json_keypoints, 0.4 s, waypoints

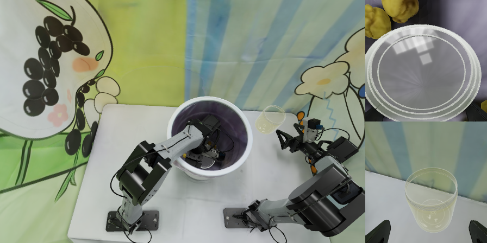R 323 -410 130, 89 34 -31, 33 -94 -9, 92. L 252 -34 29, -4 -5 -100, -94 34 2, 92. Camera 13 38 820, 46 -2 -89, -2 -100 0
{"right": {"points": [216.9, -450.6, 167.9, 305.1, -357.4, 135.1, 341.6, -462.6, 125.0]}, "left": {"points": [257.1, -27.7, 148.5, 199.6, -14.8, 29.9, 304.9, -53.5, 27.6]}}

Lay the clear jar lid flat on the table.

{"right": {"points": [216.0, -449.6, 191.4, 303.9, -355.8, 159.3, 343.7, -460.7, 157.9]}, "left": {"points": [257.3, -28.7, 147.6, 200.0, -16.1, 28.8, 305.3, -54.8, 26.9]}}
